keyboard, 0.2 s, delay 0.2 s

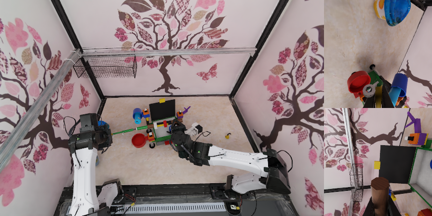R 66 603 404, -14 19 97, 12 98 -17, 19. L -280 638 353, 1 83 56, -21 -55 81, 7. Camera 888, -1 77 64, 100 1 0

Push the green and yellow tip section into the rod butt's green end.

R> x19 L> d5 r2 w1 x7
